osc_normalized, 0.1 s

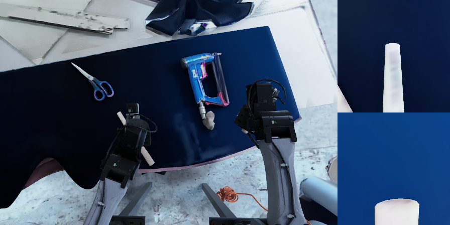R 396 -246 191, 15 -20 -97, -52 -85 10, 24. L 385 142 163, 56 6 -83, 4 -100 -4, 15. Camera 304 3 931, 16 4 -99, 1 -100 -3

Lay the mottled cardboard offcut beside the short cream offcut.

[0.002, -0.049, -0.005, -0.002, -0.005, -0.039, 1.00, -0.004, -0.037, 0.009, -0.002, -0.006, -0.042, 1.00]
